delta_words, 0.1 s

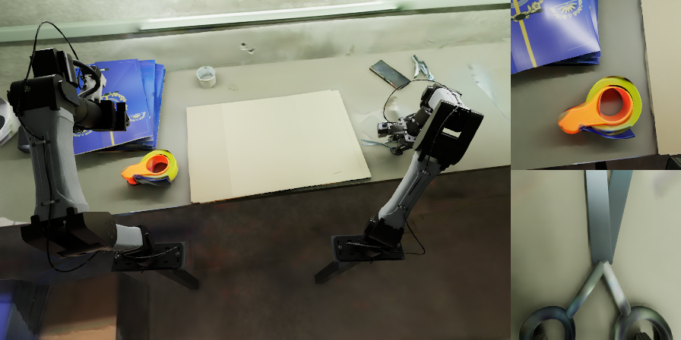R 518 888 573, -13 99 -2, 5 2 100, 52. L -369 599 449, -1 90 44, 100 -1 4, 92. Camera 902, 0 89 46, 100 0 0

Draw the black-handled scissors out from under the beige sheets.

R left 3 up 10 away 1 tipaway 1 tipleft 1 close 1 L right 0 tipaway 0
